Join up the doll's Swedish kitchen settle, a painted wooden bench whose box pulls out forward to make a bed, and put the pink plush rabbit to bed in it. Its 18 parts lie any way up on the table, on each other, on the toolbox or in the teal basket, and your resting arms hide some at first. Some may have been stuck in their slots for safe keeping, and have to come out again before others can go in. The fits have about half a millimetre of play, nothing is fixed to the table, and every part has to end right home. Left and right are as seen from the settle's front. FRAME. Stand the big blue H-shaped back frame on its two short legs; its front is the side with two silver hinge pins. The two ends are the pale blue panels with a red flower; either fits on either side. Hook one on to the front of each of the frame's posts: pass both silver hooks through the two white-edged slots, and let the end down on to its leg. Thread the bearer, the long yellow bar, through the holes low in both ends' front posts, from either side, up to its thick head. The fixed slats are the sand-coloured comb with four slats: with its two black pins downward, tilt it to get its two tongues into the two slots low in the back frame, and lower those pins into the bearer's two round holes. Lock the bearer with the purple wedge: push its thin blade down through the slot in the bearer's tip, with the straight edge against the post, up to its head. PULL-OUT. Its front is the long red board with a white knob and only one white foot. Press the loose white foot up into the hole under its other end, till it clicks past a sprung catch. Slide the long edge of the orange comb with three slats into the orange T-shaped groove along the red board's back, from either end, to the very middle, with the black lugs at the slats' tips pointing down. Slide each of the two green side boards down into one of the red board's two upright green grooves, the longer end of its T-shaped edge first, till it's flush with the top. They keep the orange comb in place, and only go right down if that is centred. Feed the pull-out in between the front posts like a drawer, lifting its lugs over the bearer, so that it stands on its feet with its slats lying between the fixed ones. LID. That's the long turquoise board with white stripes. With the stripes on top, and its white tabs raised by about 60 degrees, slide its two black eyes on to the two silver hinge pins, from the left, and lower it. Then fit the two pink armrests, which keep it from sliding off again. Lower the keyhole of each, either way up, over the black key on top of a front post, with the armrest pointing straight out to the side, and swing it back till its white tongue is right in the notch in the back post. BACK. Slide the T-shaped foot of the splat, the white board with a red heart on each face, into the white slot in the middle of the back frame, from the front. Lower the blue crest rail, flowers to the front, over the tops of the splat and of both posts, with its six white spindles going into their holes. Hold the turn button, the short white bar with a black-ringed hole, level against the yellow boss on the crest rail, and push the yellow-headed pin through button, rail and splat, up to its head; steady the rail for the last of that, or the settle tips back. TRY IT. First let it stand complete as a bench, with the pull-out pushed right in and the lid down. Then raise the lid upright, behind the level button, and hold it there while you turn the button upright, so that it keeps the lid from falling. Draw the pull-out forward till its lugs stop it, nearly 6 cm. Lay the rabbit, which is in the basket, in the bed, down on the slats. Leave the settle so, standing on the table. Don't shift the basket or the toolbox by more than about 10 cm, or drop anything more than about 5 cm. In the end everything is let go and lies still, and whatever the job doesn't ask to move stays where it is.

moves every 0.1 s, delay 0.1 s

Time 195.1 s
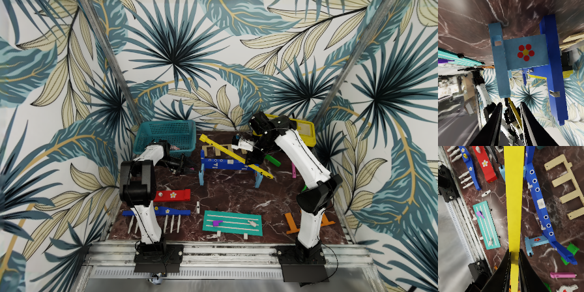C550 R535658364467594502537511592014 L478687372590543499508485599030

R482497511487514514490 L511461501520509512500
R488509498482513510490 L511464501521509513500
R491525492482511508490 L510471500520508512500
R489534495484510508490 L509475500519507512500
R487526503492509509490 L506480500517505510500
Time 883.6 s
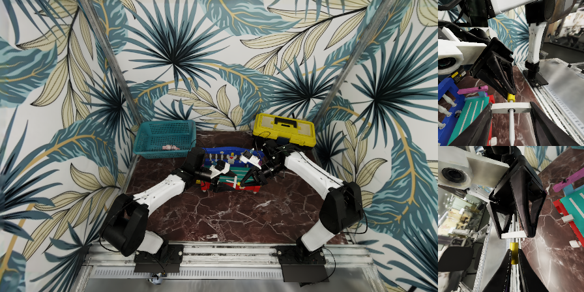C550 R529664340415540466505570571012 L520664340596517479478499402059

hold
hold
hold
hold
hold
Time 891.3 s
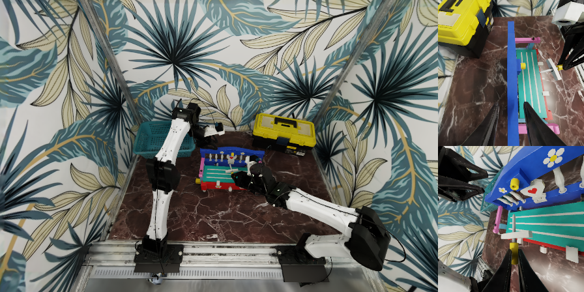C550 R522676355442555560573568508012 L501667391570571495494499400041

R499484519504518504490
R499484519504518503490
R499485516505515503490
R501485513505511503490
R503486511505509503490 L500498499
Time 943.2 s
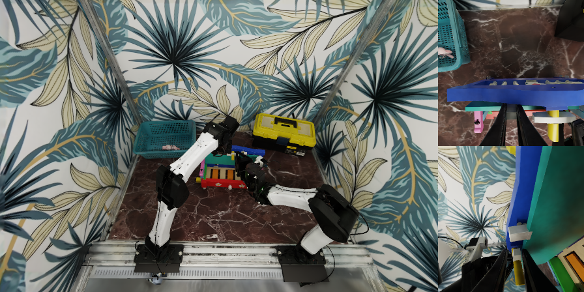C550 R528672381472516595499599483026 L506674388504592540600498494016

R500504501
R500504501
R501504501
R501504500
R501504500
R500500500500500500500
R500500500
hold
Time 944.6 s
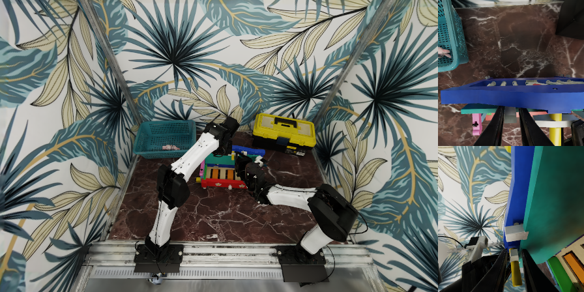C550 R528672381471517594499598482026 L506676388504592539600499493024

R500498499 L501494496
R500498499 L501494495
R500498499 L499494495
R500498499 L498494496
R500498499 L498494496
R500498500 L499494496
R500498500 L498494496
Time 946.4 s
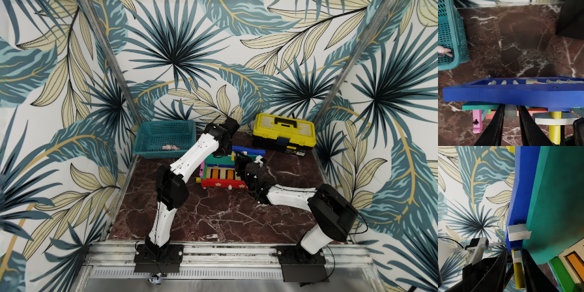C550 R528672381471516594499599483026 L506675387503592539600499494024

L500497501
L501497502
L501497502
L501497502
L501498501
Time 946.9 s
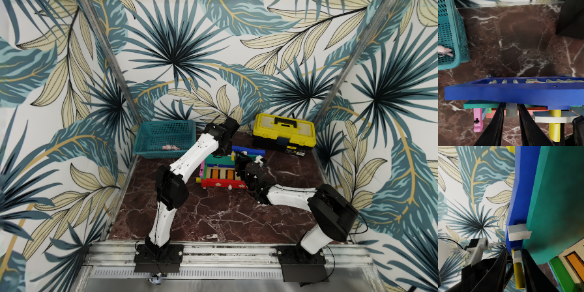C550 R528672381471516594499599483026 L506675387503592539600499494024

hold
hold
hold
hold
hold
hold
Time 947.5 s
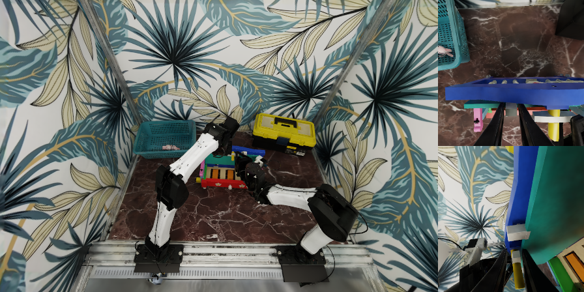C550 R528672381471517594499598483026 L506674387504592539600499494024

hold
L500500501500501500495
L500500501500500500495
L500499501500501500495
L500500501500500500495
L499502500500500501495
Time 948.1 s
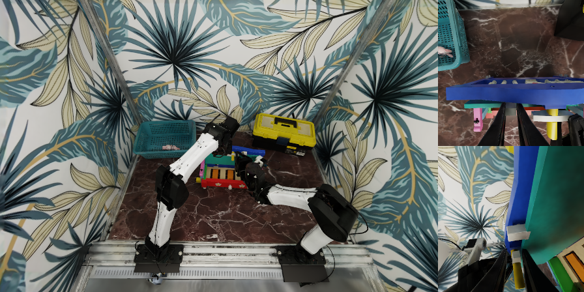C550 R528672381471517594499598482026 L506674387504592540600498494018

L499502500500500500495
L500502500500500500495
L500502500500500500495
L500502500499500500508
L500502500
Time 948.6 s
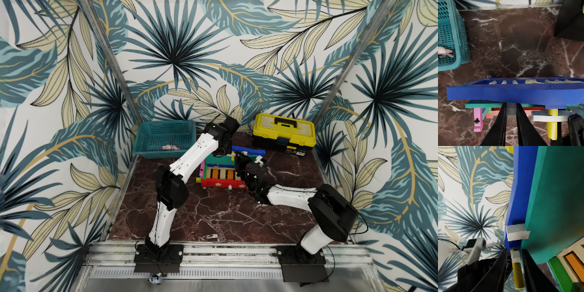C550 R528672381472517594499598482026 L506674387504592540600498494016

L500502500
L500502500
L500502500
L500502500
L500502500
L500502500
L500502499
L500502499
L501502499
L501502499
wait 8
R500499500503498493500
R500499501506495487500
R499497501507493481500
R499495501508491478500
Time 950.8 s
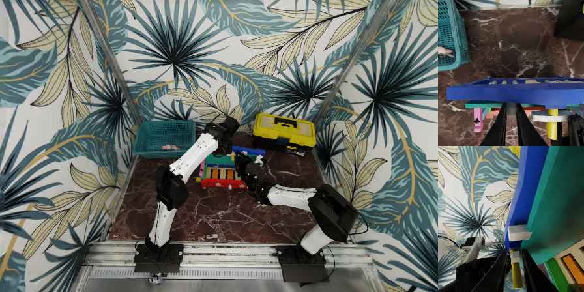C550 R528672381471516594506599485026 L506674387504592540600498494016

R498494501509491477500
R498494501509490476500
R497495501510490475500
R495496500510489475500
R494497499510489474500
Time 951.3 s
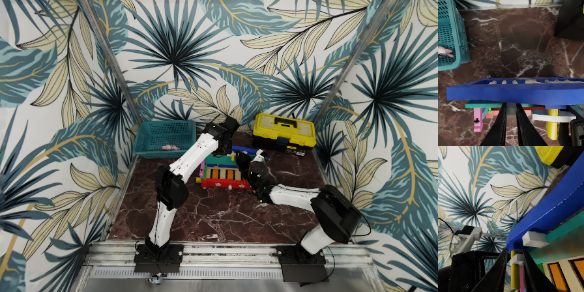C550 R528670382466515593534594497026 L506674387504592540600498494016

R494497499510489474500
R494497499510489474500
R493497500510489474500
R493497500511489475500
R492495500512489475500
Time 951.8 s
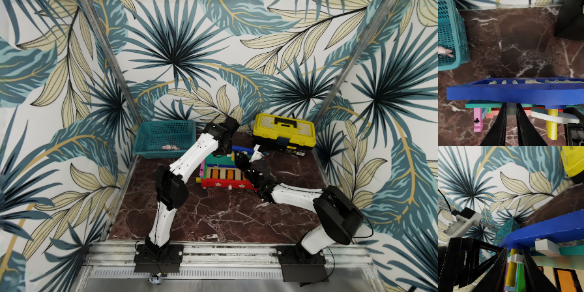C550 R527669382460516590560579513026 L506674387504592540600498494016

R493494500509492482500
R494494501506494489500
R495494501503496495500
R496494502502497498500
R497494502
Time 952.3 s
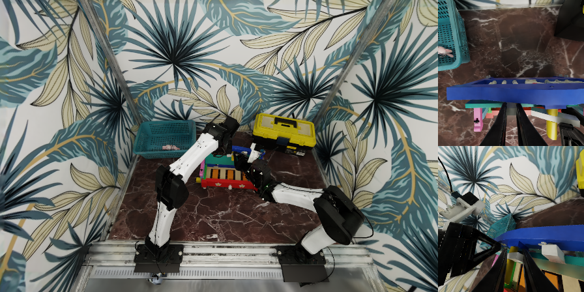C550 R526670381457517588572565523026 L506674387504592540600498494016

R497493502
R497493502
R497494502
R499496501
hold
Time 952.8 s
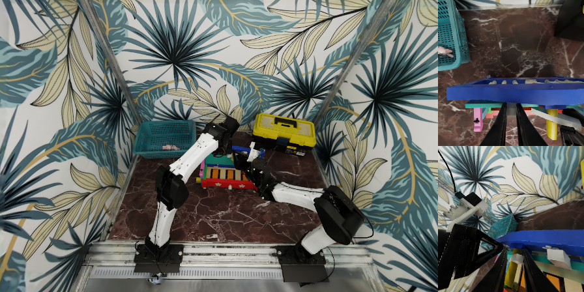C550 R526668382455516588572565525026 L506674387504592540600498494016

hold
hold
hold
L500500499500500500490
L500500497
L500500497500500500520
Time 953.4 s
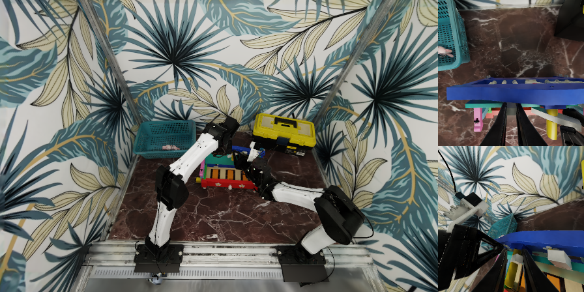C550 R526668382455516588572565525026 L506674387504592540600498494016

L500500497500500500520
L500500498500500500515
L501497499
L501496500
L501496500
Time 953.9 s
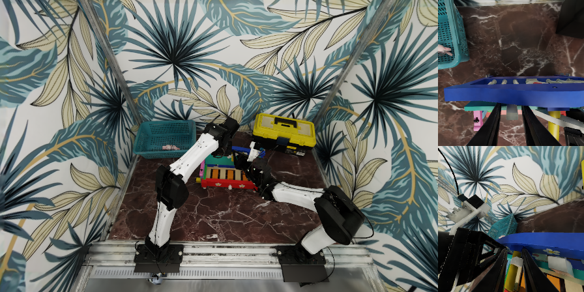C550 R526668382455516588572565525026 L506675386504592538600499494034

L501496500
L501496501
L500488498
L500480495
L499473492
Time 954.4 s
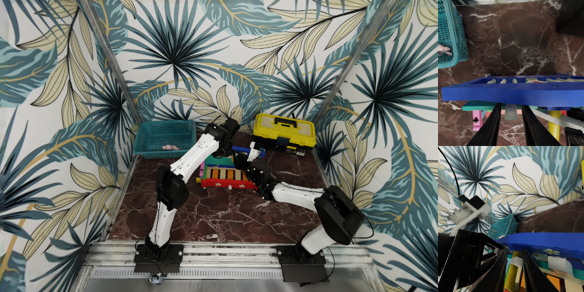C550 R526668382455516588572565525026 L506675386503593538600499493034

L499468491
L497470490
L495475490
L489486493
L484494497499498502500
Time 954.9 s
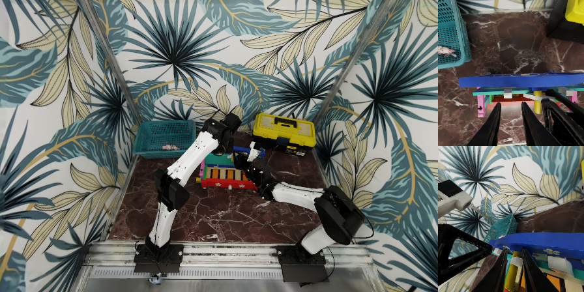C550 R526668382455516588572565525026 L507665383506591540600497492034

R498499500502498495500 L474499499499498502500
R497498500505497491500 L468497500
R497498500505497491500 L472490502
R496498500505496490500 L477484505504499497500
R496497500505496490500 L482486504504501497500
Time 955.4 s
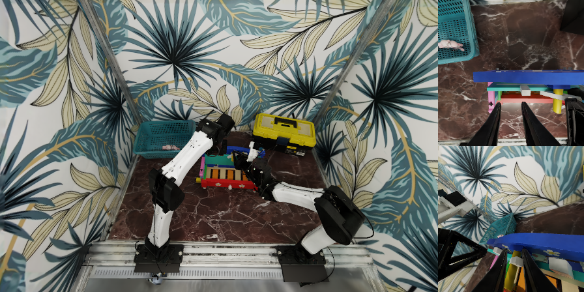C550 R526668382454516587575560528026 L498667382501593537600500495034

R496496500506496490500 L483491503503501498500
R496496501506496491500 L483491503503501498500
R496496501505496492500 L487490504503501498500
R495495501506495490500 L492489503503501498500
R494495500508494487500 L495490502503501498500
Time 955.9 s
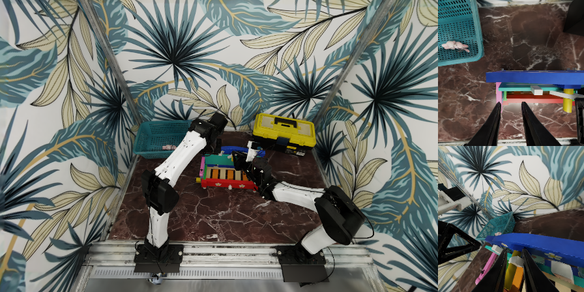C550 R525668382452517586579551533026 L493667382502593537600500495034

R493496500509493485500 L497490501503500498500
R492497499510493484500 L497490501503500498500
R491497499511492484500 L497490502503500497500
R491497499511492484500 L497490502503500498500
R491498500511492484500 L497491501
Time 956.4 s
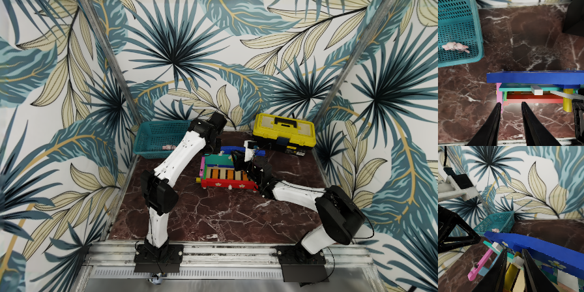C550 R523667382449517584583535544026 L493666382503592538600500494034

R491498500511492484500 L498494501
R493500500508494488500 L499498501
R494502500505496492500
R496503501502497495500
R496503501501498497500
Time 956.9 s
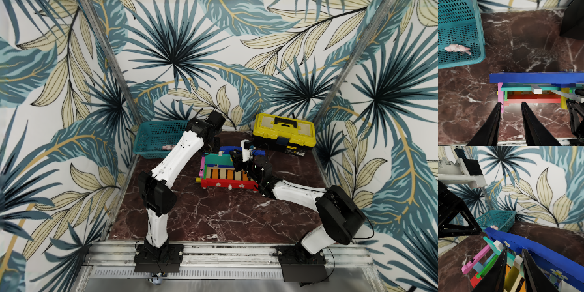C550 R522666381445515582583519552026 L492664383504592540600499494034

R496503501501499497500
R496503501
R497503501
R498504501
R498506501
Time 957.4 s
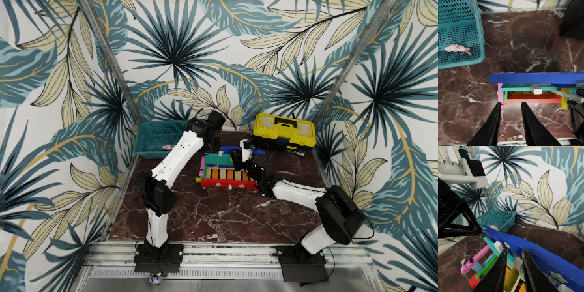C550 R522665382445515582583517553026 L492664383504592540600499494034

R498506501
R499505501
hold
hold
hold
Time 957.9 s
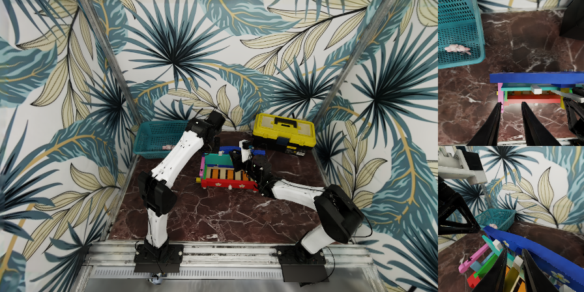C550 R521666382445516582584516553026 L492664383504592540600499494034

R498499499
R496498498500499501500
R496499499
R496499499
R496500499
R495500498
R496500498
R496500498
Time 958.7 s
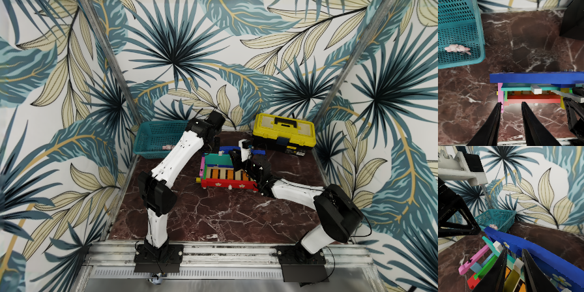C550 R521666382445516582583516553026 L492664383504592540600499494034

R498500499
R498500499
R498501499
hold
hold
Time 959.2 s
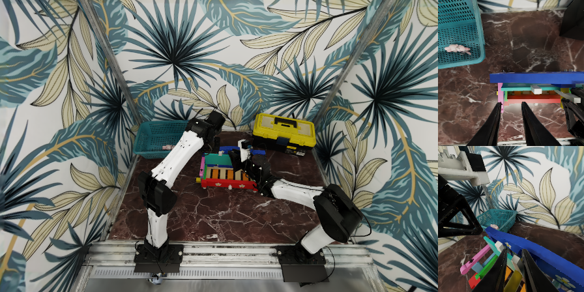C550 R520666382444516582583516553026 L492664383504592540600499494034

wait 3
R503499501
R506499502
R506499502
R507499502
R507499501
R508499501
R508499500
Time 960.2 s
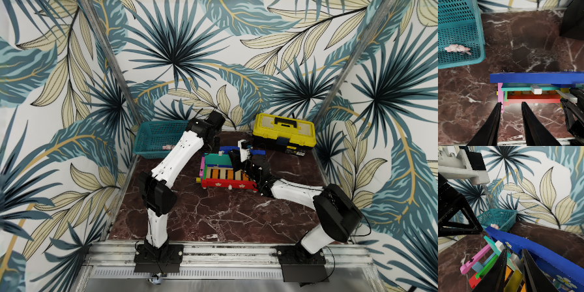C550 R520666382444516581583516554026 L492664383504592540600499494034

R508499500
R508499499
R508499499
R508499498
R509499498
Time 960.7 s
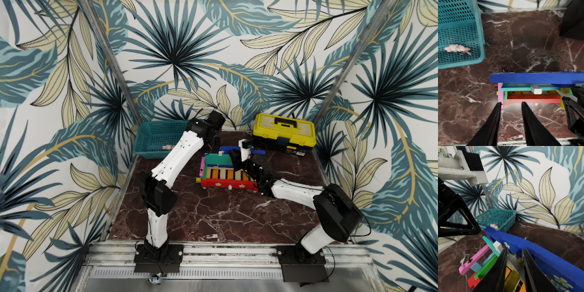C550 R521666383444516581583516554026 L492664383504592540600499494034

R509499498
R510499498
R510499497
R509499497
R509499497
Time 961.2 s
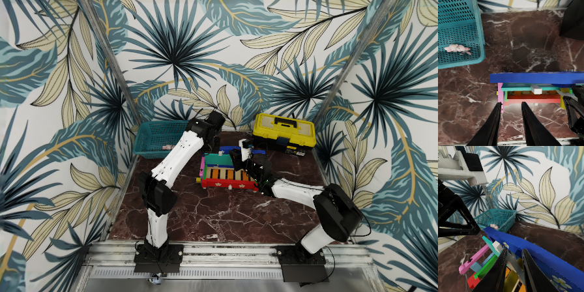C550 R521666383444516581583517554026 L492664383504592540600499494034

R509499497
R509499497
R507499498
R504499498
R501501498
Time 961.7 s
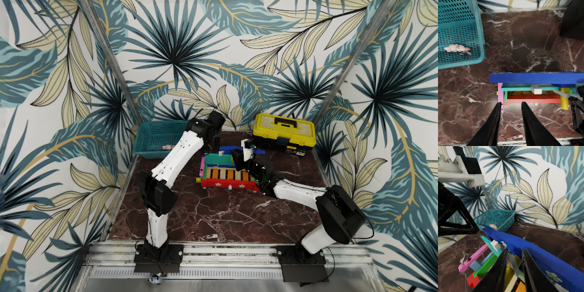C550 R523666382444516582583517553026 L492664383504592540600499494034

hold
hold
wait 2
R501497494 L500493500
R503494488 L500488500
R506492484 L491483508502507502522
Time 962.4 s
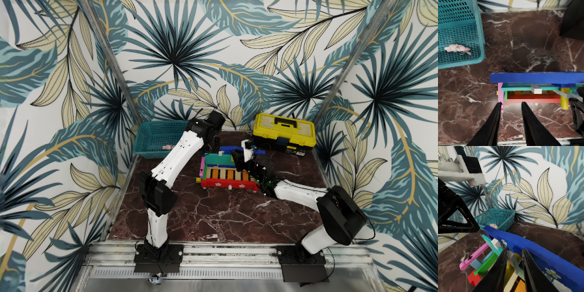C550 R524666381444516581583517554026 L492663383504591540600498494034

R509492484 L481486516503514505522
R509496484 L472496522502519510511
R509499483 L470500525502523512500
R504497483491502498500 L474501528503526513500
R498493483484504498500 L477504530503528513500
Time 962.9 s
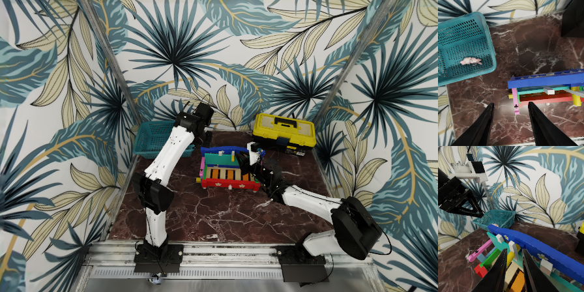C550 R529662375444515581583517554026 L481658389504590544598506480056

R493494484478507498500 L477510532502528514500
R493497486476509497500 L476514533501528514500
R496512485474512495500 L475516534501528514500
R499525483472514493500 L474517534501528514500
R500533482473516491500 L473518532501528514500
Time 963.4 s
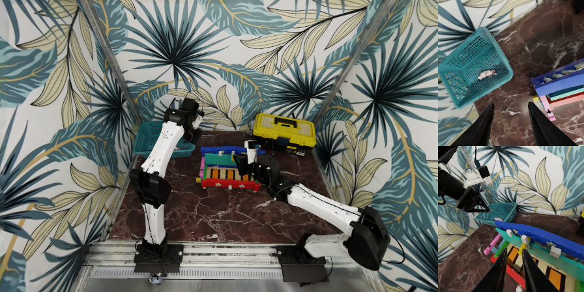C550 R525658368449534579585527544026 L468661399501590544586522453056

R500536483475517489500 L472518532501528514500
R502532490482514491500 L483513524501521510500
R502536489484515489500 L482514524500521509500
R502536487486516488500 L480516524500522509500
R498526489490513490500 L484514521500519507500
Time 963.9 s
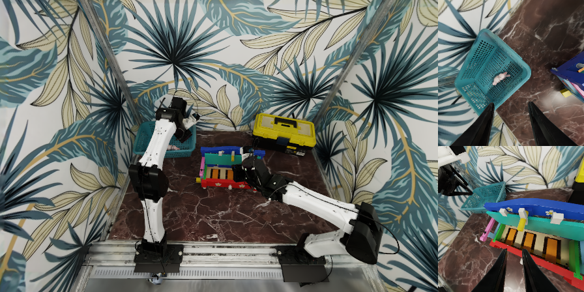C550 R523668361464559573593528524026 L456666407499590543567533433056

R499529488492514489500 L479519520499518508500
R501533488493516488500 L478520520499519508500
R499531489495515488500 L482519520500518507500
R499535490497514488500 L479521520499518507500
R502536492499514488500 L479523519499518507500
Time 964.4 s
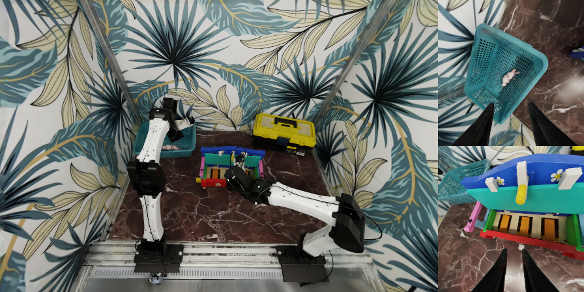C550 R520680354481571568598517509026 L445671413498591542549538422056

R500538492501513488500 L478526519498519507500
R499541492502512489500 L476530518497519507500
R499541493504511490500 L475533517496519507500
R501538494505510491500 L477532516497518506500
R502529497505508492500 L485525513498515504500
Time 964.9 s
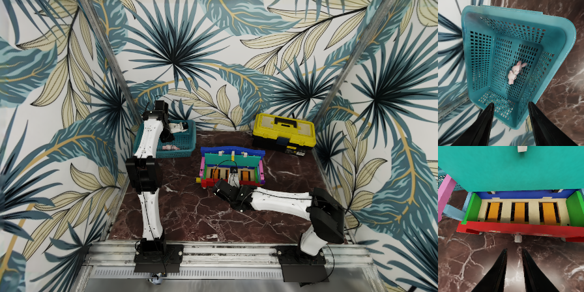C550 R518695350497574567600505498026 L434680417496592539530538412056

R504518499504506494500 L489522511498513502500
R504508502504504496500 L492522510498512501500
R504504502504503497500 L493524509497510501500
R504504501504502496500 L493523508497509501500
R504505501503502495500 L494520508498507500500
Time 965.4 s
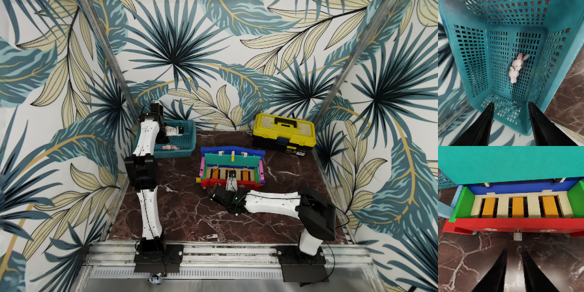C550 R518700349501573568600504494026 L428687419496593537516537408056

R504505501503501495500 L496517507498506500500
R503505500502501496500 L496515507499506499500
R502504499501501496500 L497515507499505499500
R502502499 L497516507498505499500
R502501500 L497517506498505499500
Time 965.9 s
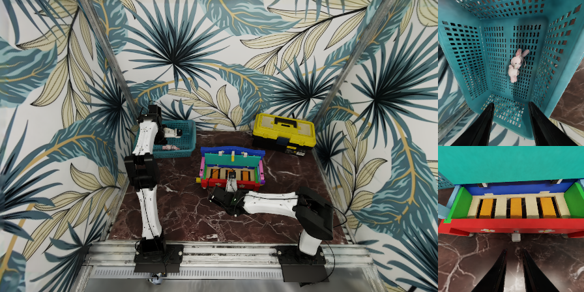C550 R518701349505571570600500493026 L425690420496593536510536407056

L499516505498504499500
R499498501 L501513503498503498500
R499498501 L503512503498502498500
R498498501 L503512503498501497500
R498498501 L503512503498501497500
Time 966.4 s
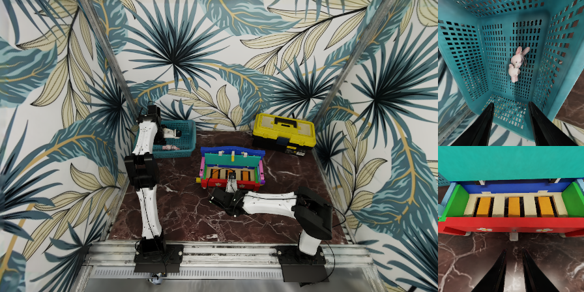C550 R519702349506571570600498492026 L424691421496593536508536407056

R498498501 L503512503498501497500
R498499501 L502511502
L501506500
hold
L500498500
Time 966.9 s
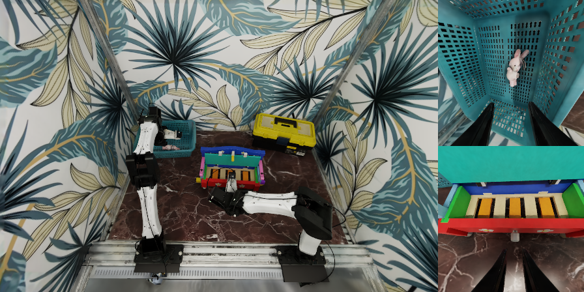C550 R519701349506571570600499492026 L425695422498594534508534406056

L500497500
L500498499
hold
L500502498
L500502498
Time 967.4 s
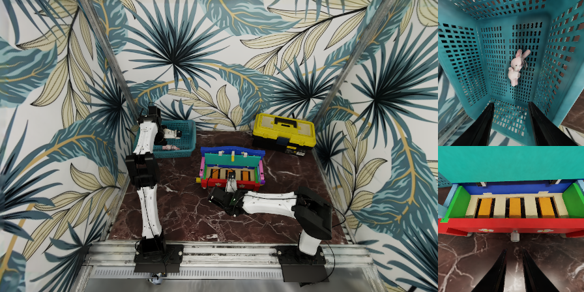C550 R519701349506571570600499492026 L425694422499594535508535406056

L500502498
L500501498
L500502498
L500501499
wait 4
R501506507
R502511513499500501500
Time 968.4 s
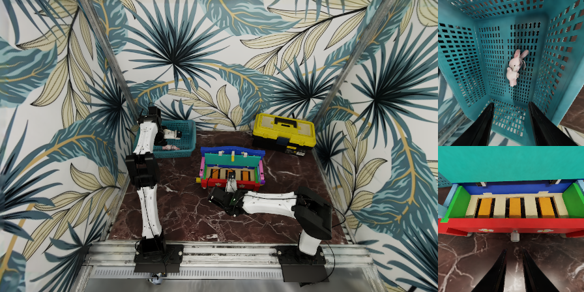C550 R518701349506571570600499492026 L425694422499594534508534406056

R502514516
R503512513498500500500
R502512509
R502512506498498499500
R502511506
